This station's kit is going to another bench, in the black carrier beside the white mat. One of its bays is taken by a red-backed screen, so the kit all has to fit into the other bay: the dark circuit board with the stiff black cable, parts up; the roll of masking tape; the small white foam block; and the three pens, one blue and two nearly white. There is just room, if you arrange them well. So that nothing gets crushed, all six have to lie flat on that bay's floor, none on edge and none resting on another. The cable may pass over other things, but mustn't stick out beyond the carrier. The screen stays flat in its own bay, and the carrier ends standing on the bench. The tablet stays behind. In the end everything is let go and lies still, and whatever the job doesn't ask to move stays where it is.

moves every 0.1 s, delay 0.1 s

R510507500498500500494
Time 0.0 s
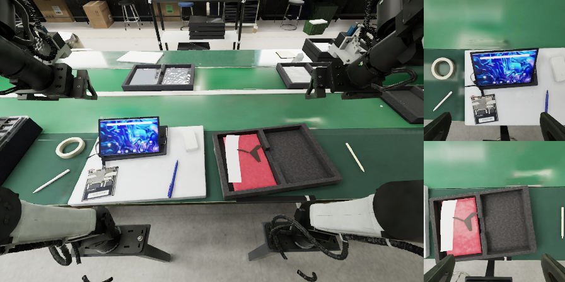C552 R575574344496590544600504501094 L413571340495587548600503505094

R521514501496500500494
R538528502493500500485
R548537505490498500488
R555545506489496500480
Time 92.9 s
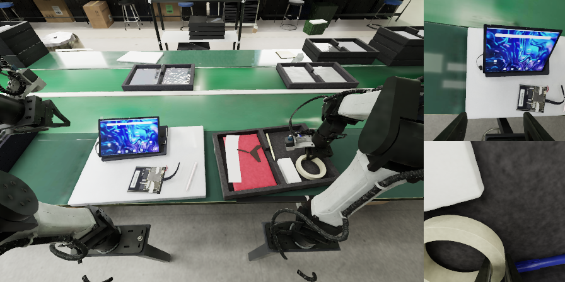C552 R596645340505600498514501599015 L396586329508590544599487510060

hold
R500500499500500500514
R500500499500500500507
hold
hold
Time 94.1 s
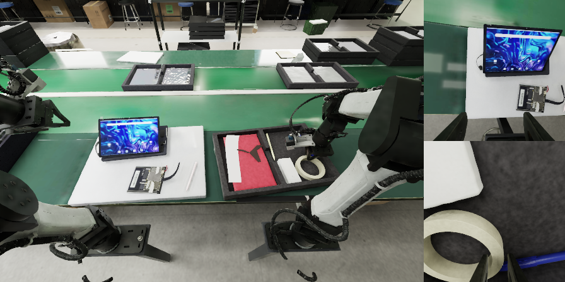C552 R596643341505600498514501599022 L396586329508590544599487510060

R442451492499524501500
R423460481499533501500
R415473472498541502504
R414483467497547503500
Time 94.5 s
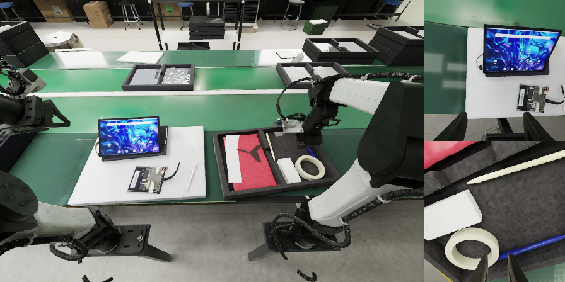C552 R575630342505600501532497595023 L396586329508590544599487510060

R417488467496551502500
R418488470497553502500
R419488471498554501500
R420487473499555501500
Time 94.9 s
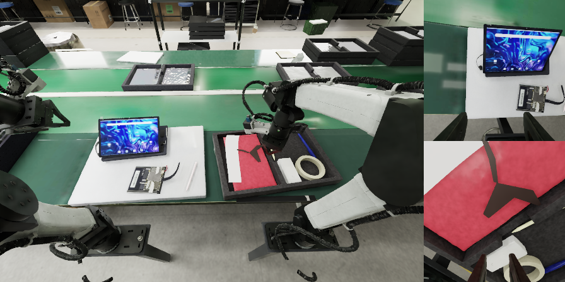C552 R546629333503600496564501577025 L396586329508590544599487510060

R420486477500555501505
R418487481500555501505
R418492481499555501500
R419494480499554501500
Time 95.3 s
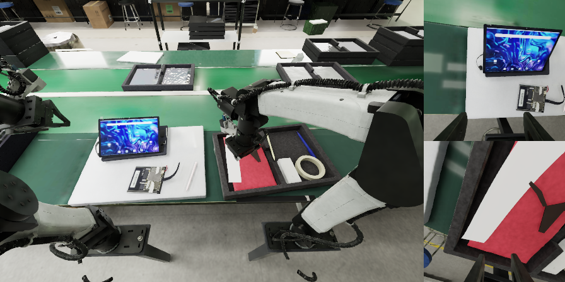C552 R522627327501600497587501549029 L396586329508590544599487510060

R425494481499551501500
R430494482499548501500
R440496483499543500500
R447498484499539499500
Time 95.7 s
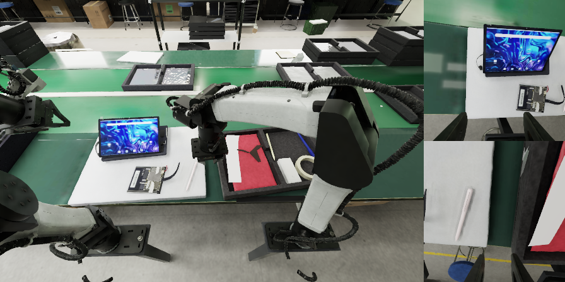C552 R493627322497600497600503505029 L396586329508590544599487510060

R462507486498531499500
R474514488498524498500
R487516492499517498500
R489515496500511500500
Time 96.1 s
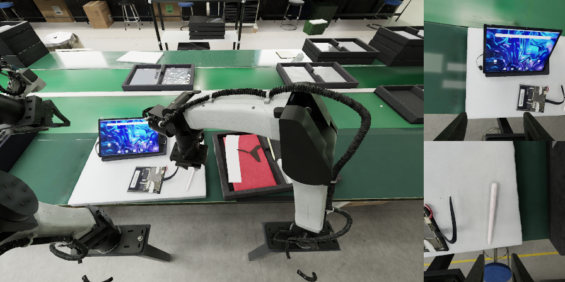C552 R484632318499600495598500481029 L396586329508590544599487510060

R489507498501507502500
R491504498501504501500
R493504496501503500500
R494503496
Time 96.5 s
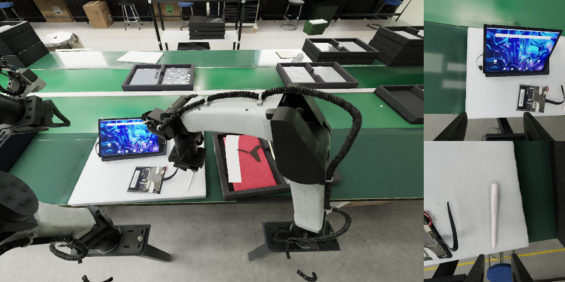C552 R483633319497600496597502477029 L396586329508590544599487510060

R494503496
R495502497
R496502498
R497501500
